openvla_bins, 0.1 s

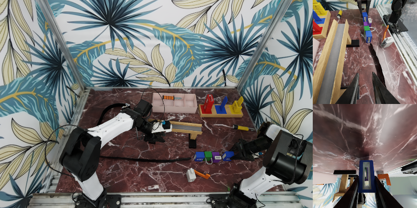R 386 263 830, -59 52 62, -1 76 -65, 30. L 33 169 803, 72 53 45, -16 75 -64, 29. Camera 865, 1 -63 -77

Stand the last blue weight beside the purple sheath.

126 129 129 128 128 128 0 128 128 128 128 128 128 81
